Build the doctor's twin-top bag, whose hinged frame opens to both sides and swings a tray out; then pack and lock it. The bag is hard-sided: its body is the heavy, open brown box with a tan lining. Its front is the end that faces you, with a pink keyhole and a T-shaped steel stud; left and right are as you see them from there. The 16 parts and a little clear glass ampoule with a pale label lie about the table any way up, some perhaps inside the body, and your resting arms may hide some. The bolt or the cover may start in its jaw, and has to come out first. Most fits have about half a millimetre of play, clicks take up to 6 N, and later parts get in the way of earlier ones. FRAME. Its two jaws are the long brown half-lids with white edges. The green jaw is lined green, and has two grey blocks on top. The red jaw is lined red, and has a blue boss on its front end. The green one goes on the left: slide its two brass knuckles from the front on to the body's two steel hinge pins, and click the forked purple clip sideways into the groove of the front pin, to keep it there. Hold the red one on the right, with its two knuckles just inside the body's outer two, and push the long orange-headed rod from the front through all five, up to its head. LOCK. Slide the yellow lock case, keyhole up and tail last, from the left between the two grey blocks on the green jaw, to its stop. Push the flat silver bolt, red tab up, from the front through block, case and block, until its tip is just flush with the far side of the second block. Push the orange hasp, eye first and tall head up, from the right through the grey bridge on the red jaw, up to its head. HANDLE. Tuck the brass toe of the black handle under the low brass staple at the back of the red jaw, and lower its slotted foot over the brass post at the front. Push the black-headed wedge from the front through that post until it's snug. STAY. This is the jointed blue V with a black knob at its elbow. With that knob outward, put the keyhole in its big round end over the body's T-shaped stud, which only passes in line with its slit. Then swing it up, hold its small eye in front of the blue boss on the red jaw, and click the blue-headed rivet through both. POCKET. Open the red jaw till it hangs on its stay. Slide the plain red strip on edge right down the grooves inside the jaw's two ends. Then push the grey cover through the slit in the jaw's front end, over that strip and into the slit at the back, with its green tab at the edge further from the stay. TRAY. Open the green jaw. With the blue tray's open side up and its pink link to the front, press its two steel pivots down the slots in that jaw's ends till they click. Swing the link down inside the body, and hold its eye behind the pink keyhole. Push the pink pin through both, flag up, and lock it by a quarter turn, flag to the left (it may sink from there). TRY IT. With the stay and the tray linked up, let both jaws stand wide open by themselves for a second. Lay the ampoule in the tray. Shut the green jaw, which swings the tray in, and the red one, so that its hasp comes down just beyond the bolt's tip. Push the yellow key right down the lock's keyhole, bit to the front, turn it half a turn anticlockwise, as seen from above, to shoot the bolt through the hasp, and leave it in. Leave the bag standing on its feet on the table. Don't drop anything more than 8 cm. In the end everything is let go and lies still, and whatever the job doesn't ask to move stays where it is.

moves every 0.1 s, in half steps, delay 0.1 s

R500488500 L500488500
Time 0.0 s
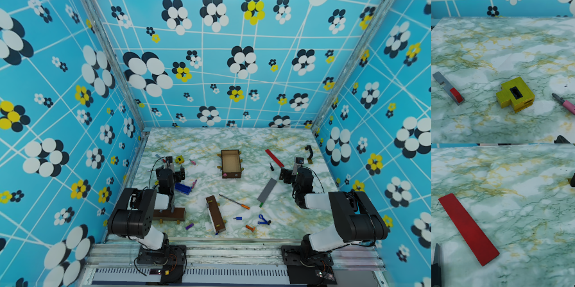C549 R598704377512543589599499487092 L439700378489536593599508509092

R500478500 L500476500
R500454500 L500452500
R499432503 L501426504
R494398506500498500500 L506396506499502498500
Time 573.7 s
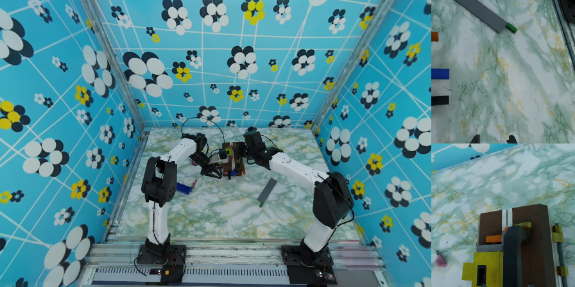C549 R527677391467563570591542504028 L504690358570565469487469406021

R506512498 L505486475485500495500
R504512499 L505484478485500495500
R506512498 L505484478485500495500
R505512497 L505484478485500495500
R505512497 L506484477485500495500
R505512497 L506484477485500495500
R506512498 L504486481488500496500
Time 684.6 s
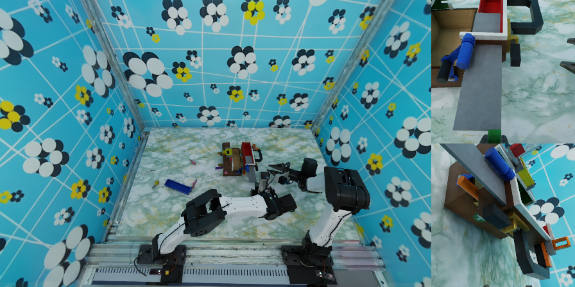C549 R566698374411514544512416552025 L546695350493549587600508503010

L492500524
L492500524
L490502525
L490502528
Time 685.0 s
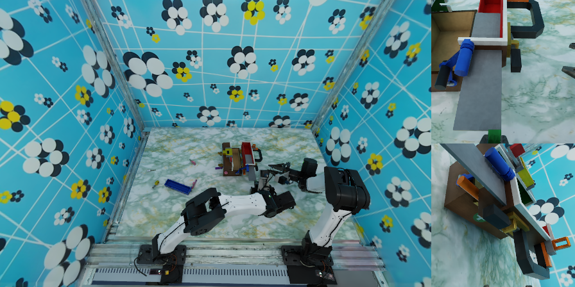C549 R566698374411514544512416552025 L546695352494549587600508503010

L491502527
L491502527
L491502527
L491502527
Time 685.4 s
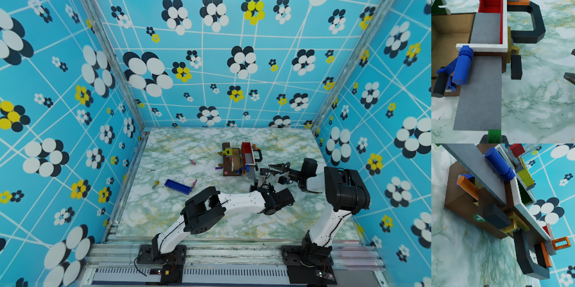C549 R566698374411514544512416552025 L546695354494549587600508503010

L491502530
L490502533
L490502533
L491502534
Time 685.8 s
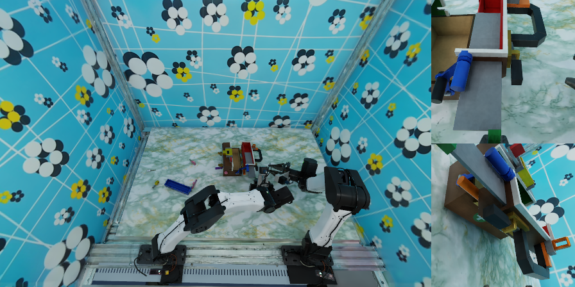C549 R566698374411514544512416552025 L546695356494549587600508503010

L491502534504496502491
L491502534504496502491
L491502537504496502491
L490502540505496504491
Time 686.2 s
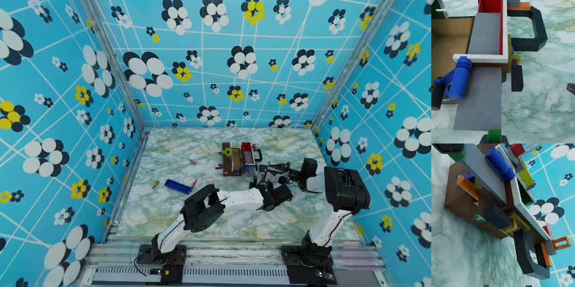C549 R566698374411514544512416552025 L546695358494550587600507502010

L491502537505496504491
L492502539505496504491
L491502542505496504491
L491502544505496504491
